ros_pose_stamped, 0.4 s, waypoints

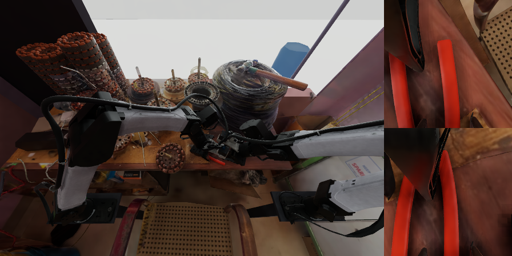R 206 -125 15, 21 57 -80, 91 -42 -6, 33. L 200 -55 15, -24 -44 -87, -84 55 -4, 33. Camera -39 27 554, 59 -1 -81, -1 -100 0
right_pose: {position: {x: 0.2060, y: -0.1251, z: 0.0151}, orientation: {x: -0.803, y: -0.504, z: -0.254, w: 0.194}}
right_gripper: {position: 0.0327}
left_pose: {position: {x: 0.1996, y: -0.0548, z: 0.0153}, orientation: {x: 0.455, y: -0.852, z: 0.140, w: 0.218}}
left_gripper: {position: 0.0333}

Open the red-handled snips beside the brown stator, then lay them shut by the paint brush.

right_pose: {position: {x: 0.2080, y: -0.1248, z: 0.0118}, orientation: {x: -0.807, y: -0.503, z: -0.245, w: 0.190}}
right_gripper: {position: 0.0317}
left_pose: {position: {x: 0.1995, y: -0.0520, z: 0.0103}, orientation: {x: 0.457, y: -0.852, z: 0.134, w: 0.217}}
left_gripper: {position: 0.0324}
